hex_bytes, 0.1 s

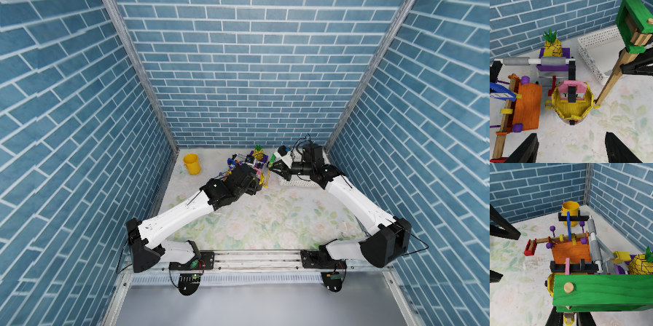R 131 565 459, -84 41 37, 41 2 91, 15. L 28 572 408, 35 56 75, 91 0 -42, 65. Camera 864, 1 76 65, 100 -1 0

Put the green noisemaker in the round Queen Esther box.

7E0806810800800800FFF8008008008008008004CD
